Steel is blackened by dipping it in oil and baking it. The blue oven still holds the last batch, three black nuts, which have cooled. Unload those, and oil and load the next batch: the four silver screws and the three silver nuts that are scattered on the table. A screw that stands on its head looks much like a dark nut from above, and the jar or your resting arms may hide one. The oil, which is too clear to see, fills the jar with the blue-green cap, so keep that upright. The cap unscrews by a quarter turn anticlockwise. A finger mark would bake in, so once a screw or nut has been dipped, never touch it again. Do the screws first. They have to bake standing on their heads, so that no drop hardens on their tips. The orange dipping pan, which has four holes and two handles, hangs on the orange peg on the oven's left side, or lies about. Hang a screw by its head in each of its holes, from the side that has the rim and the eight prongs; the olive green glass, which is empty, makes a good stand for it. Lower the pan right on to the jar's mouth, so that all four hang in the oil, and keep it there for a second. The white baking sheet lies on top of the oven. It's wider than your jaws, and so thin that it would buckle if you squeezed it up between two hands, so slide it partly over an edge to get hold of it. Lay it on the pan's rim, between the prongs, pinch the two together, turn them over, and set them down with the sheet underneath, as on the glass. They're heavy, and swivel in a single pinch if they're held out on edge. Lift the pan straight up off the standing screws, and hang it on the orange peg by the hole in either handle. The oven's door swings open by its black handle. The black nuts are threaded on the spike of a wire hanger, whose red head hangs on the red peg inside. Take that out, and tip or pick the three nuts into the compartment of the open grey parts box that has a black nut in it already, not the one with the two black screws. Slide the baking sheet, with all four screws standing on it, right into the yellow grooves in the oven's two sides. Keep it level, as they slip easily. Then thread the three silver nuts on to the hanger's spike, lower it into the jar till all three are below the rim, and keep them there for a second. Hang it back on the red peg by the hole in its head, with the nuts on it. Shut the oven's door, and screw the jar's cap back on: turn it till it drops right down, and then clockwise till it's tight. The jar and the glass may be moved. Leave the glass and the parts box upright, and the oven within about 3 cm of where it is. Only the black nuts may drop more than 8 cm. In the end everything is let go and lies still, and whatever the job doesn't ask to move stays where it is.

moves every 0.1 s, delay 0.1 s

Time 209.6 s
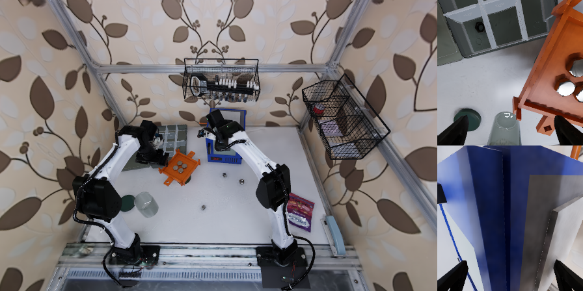C551 R508673402509573568507432573094 L426686371504599514598498482093

R500504497 L524494523508521497500
R500504497 L521493520507516497500
R500504497 L519493517507514497500
R500504498 L518491517507513497500
R500504498 L520492518507513497500
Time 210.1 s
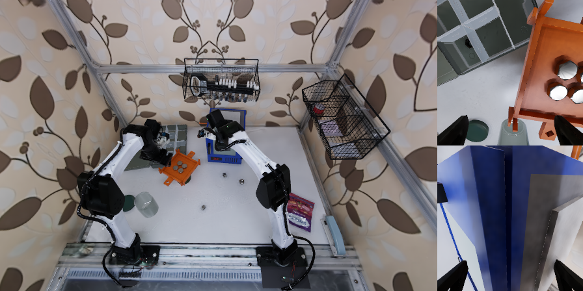C551 R508673402509573568507432573094 L430687374506599514594499465093

R500504498 L520493518507513496500
R500503498 L520493517507513496500
R500503498 L520492517507513496500
R500503498 L518491516507510496500
R500503499 L516491514506508496500
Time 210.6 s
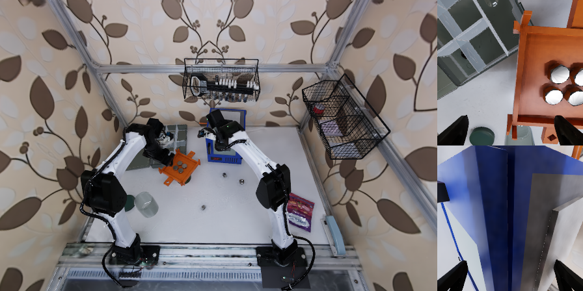C551 R508673401509574567507432573094 L432688376508599515589500454093

R500504500 L514491512506505496500
R501504500 L514491512506504496500
R500503500 L513491511506504496500
R500503500 L513491511506504496500
R500503500 L511492510505503497500
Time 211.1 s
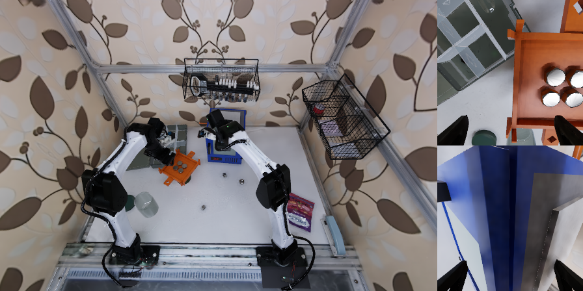C551 R508673401509574567506433574094 L434687378509598516587500451093

R500503500 L508494507504502498500
R500503500 L504498504
R500503500
R500503500
R500503500
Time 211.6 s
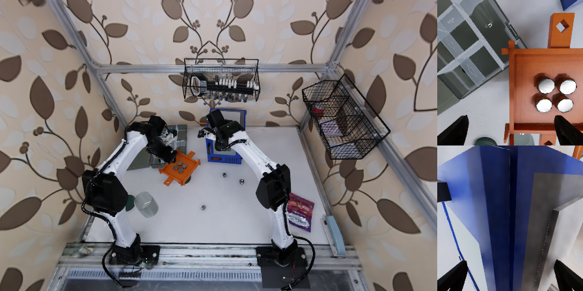C551 R508673401509574567506433574094 L436685380512597520586500450093

R500503500
R500503500
R500503500 L499501499
R500503500 L499501499
R500503500
R500503500
R500503500
R500503498 L499503499499500500460
R500503496 L500505500499500500460
R499503490 L500507500499500500460
R500503485 L500509500499500500476
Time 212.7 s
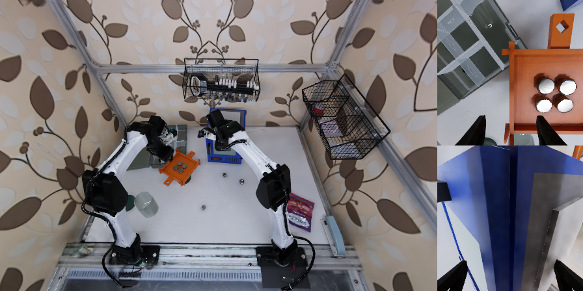C551 R508673401509573567507432573094 L436685380512597520586500450045

R500503480 L501512501499500500485
R499503477 L501513502
R498503476 L502514503
R497503475 L502514504
R497503476 L502513504
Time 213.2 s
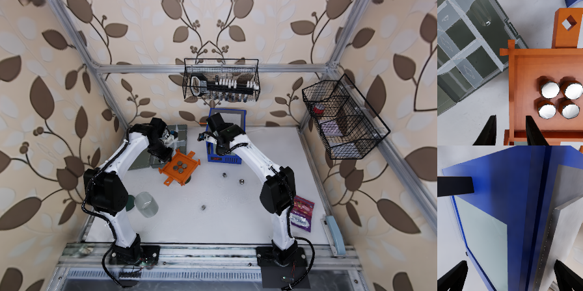C551 R508673396509573568507432573094 L436689380512597519586499450031

R496503478 L502513504
R496503484 L502513503
R496503488 L502512503
R497501490 L503511503
R497500491 L503510503
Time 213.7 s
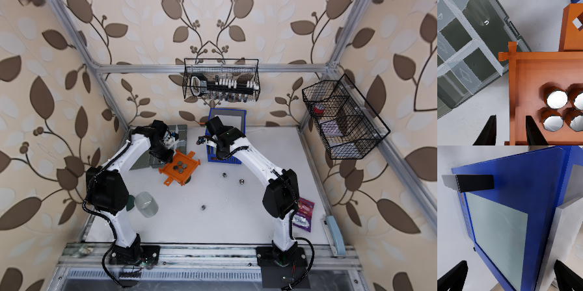C551 R508673392510573567507432573094 L437693381512597519586499450031

R497492492 L502509502
R497485493 L502509502
R497482498 L501508502
R496480507 L501508501
R496484512505501502500 L501506500
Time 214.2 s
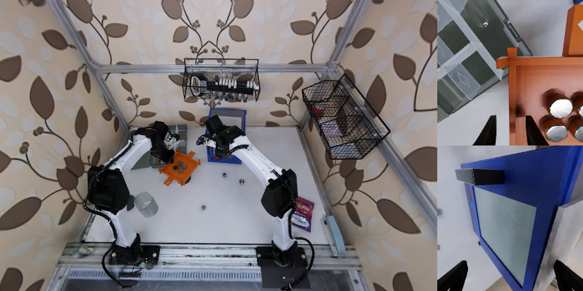C551 R509672390511577563504436577094 L437695382512597519586499449031

R495487514506501503500 L501505500
R495491514507501504500 L501504500
R494494515508501504500 L501504500
R493496515508500505500 L501504499
R493500514507500504500 L500503499
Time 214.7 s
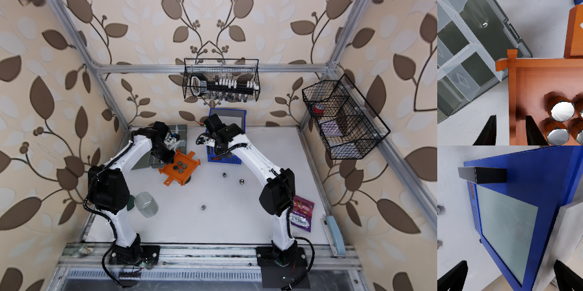C551 R509672389512578562504438578094 L437696382512597519586499449031

R493502514507500504500 L500502499
R493505514506500503500
R494505514506500503500
R494504514505500503500
R494504513504500502500
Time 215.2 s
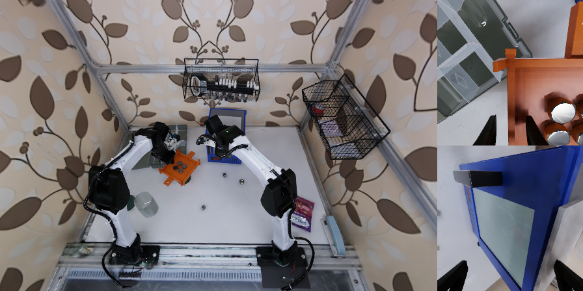C551 R508672390511576564505435576094 L437697382512597519586499449031

R494504512504500502500
R494504512504500502500
R494504512504500502500
R495504511504500502500
R495504511503500502500
R495504511503500502500
R495503511503500502500
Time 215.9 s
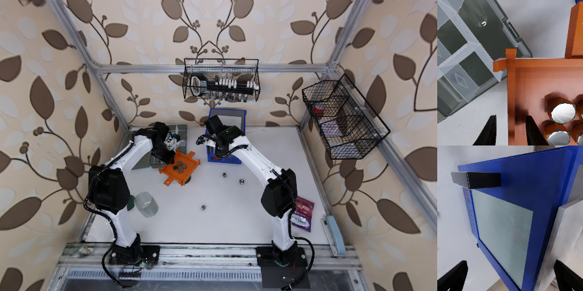C551 R508672391511576564505435576094 L437697382512597519586499449031

R495504511503500502500
R495504511503500502500
R495504511503500502500
R495504511503500502500
R495504511503500502500 L500500500499500499469
R495504511503500502500 L500500500500500499469
R495504511503500502500 L500500500500500500489
R495504511503500502500 L499500500500500500494
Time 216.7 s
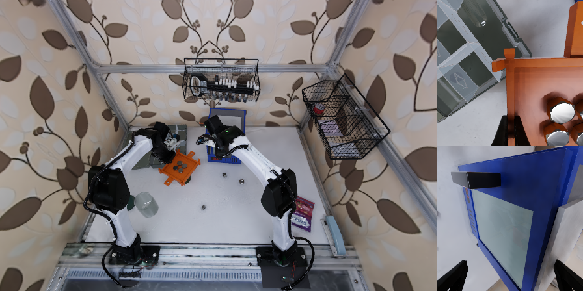C551 R508672391511576564505435576094 L438697382512597519586499449007

R495504511503500502500 L499500500500500500494
R495504511503500502500 L499500500500500500494
R495504511503500502500
R495504511503500502500
R495504511503500502500
R495503511503500502500
R495504511503500502500
R495504511503500502500
R495504511503500502500
R495504511503500502500
R495504511503500502500
R495504511503500502500
R495503511503500502500
R495504511503500502500
R495504511503500502500
R495504509503500502500 L500497500
R494504506503500502500 L500494500
R494504501503500502500 L500487500
R494504497503500502500 L500479500
R495504496503500501500 L500470500
R496503495 L501462501
R497503495 L503455503503500498494
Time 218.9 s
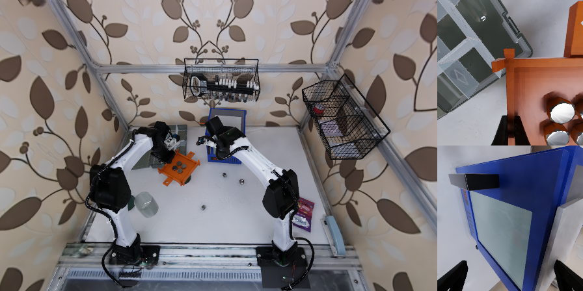C551 R508673391510574567506433574094 L437695381510598515586499450007

R497502495 L504451504504500497494
R497495496 L503453501504500497494
R497489497 L502456498503500497494
R497477498 L496462490502500497494
R496466501 L491466484502499497494
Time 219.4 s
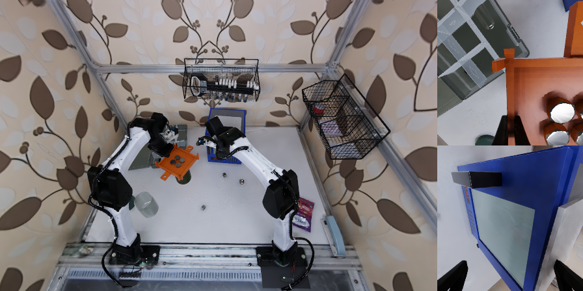C551 R509672390511575565505434575094 L437684382510598517586500450007

R495460504505501502500 L484473474502498497494
R496455506510501504500 L476474467504496497494
R495454509514502505500 L478473469505496496494
R494455513521502506500 L478472471507497496494
R492456517528502506500 L479475473508497496494
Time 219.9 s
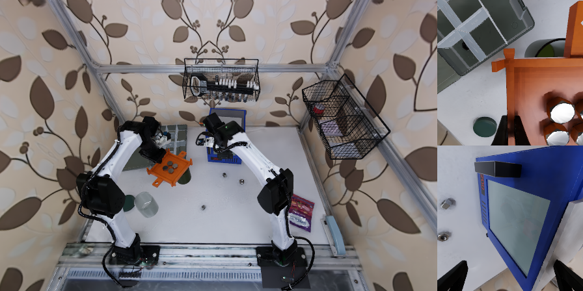C551 R510671385514582556500444583094 L428682371508599512589499454007

R492456519530502507500 L481480475507498496494
R492455519533502507500 L480480473507497497494
R492455519534502506500 L480480474508497497494
R492454519534501507500 L483482476507498497494
R492454518534501507500 L480482474507498497494
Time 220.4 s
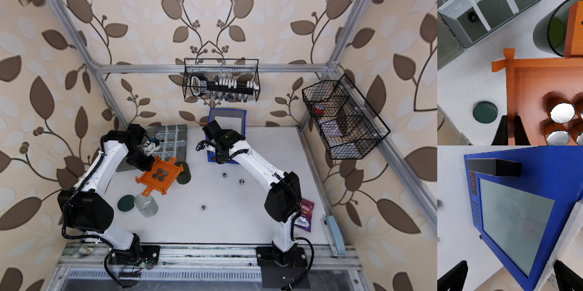C551 R510673386515571569498430572094 L418682358507599513591499459007

R491453517535501507500 L479484473507498497494
R491452516533502507500 L482485474506498497494
R491452515534502507500 L482485472506498497494
R491451514534501508500 L483486473506499496494
R491450513533501508500 L484488473505499496494
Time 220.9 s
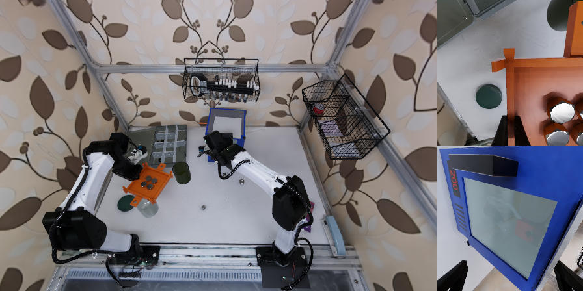C551 R510674388516557581495419558094 L408681349505599514593500464007

R491450511531501508500 L487488476504499496494
R491449509529501509500 L493488480504501496494
R491449508528501510500 L496489483504501496494
R491448507526501510500 L498490485504501496494
R491448506524501510500 L500489488504501496494
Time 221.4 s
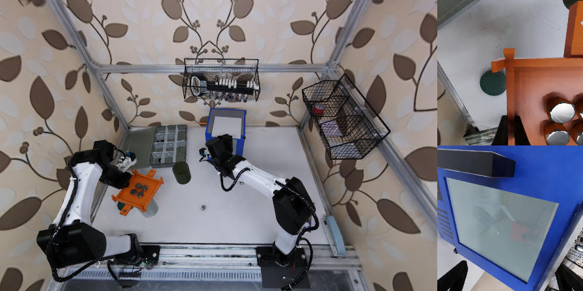C551 R510675390516543589492411545094 L400681341504599515595501468007

R492448505523501510500 L501489490504501495494
R493448504522501511500 L502489491504501495494
R494448504521502511500 L503490492504501495494
R494448503527501510500 L506490494504501496494
R495449503532501510500 L508490496505501496494
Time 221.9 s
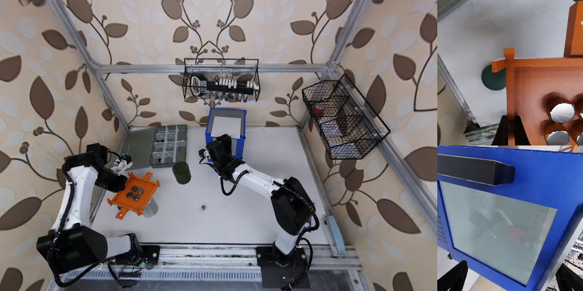C551 R509676390515537592490408538094 L397681337504599515595501468007

R495449502537501510500 L508489498505501496494
R496449501538502509500 L508489498505501496494
R497449501532503510500 L508489499505501496494
R498448501526504511500 L508489499505501496494
R499448499521504512500 L507490499504501496494
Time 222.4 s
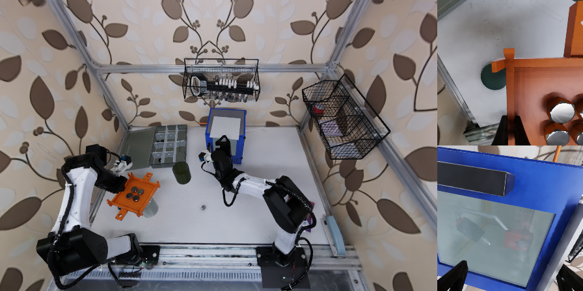C551 R508677392511517598487403518094 L398680337505599516595501468007

R500448498519504513500 L505493500502500497494
R502448498518504514500 L502495502
R503448499518505514500 L500495503
R504449499518505515500 L499496504
R506451500517505515500 L499498503
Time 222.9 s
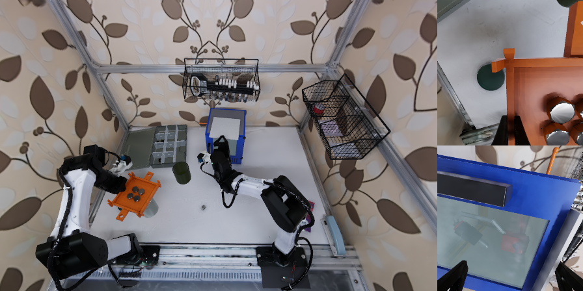C551 R506676391510514599484402515094 L400678336508598518594498467007

R506455501515504514500 L499500502
R504459501514503513500
R502464501512501511500
R501470501510500510500
R500480501507500507500
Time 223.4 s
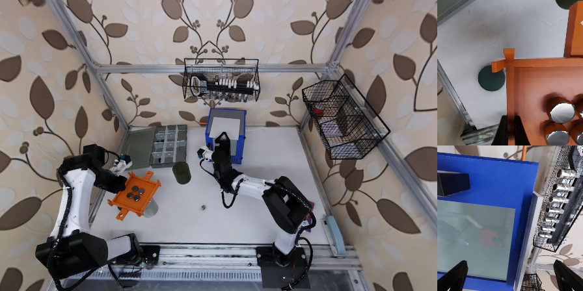C551 R508668391513505599492401506094 L400678336508598518594498467007

R499488501504500505500
R499495501502500502500
hold
R499503500
R499504500
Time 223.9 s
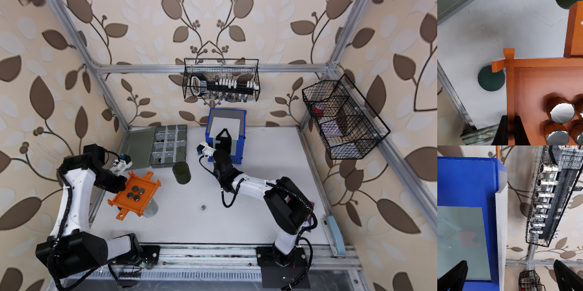C551 R508663392514500599497400501094 L400678336508598518594498467007

R499504500
R500504500
R500504500
R499504500
R499504500
R500504500
R499504501499500500460 L500502500
R499505501499500500460 L500503500
R498505501499500500464 L501508501
R498505502499500500485 L501513500
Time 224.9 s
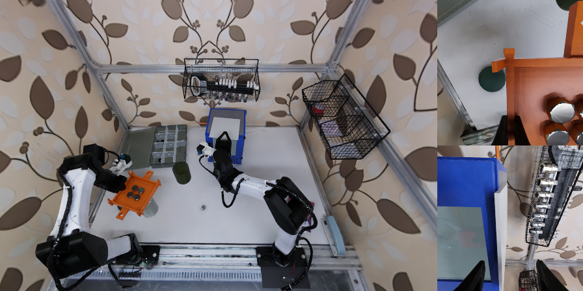C551 R508663392514500599497400500052 L399678337508598519595499468007

R497506503499501499492 L502519499
R496507504 L502524498
R495508504499502500500 L502524497
R495508505 L501522498
R495506504 L501521498
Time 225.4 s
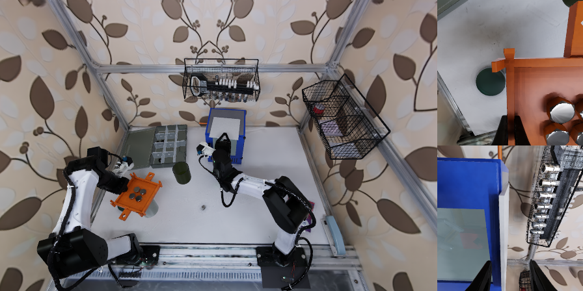C551 R507664392515501599497400501041 L399685338508598518595498468007

R495505504500502500500 L501520497
R496504503 L501514497
R496504502 L501513496
R497503502 L502512497
R497502502 L502514495
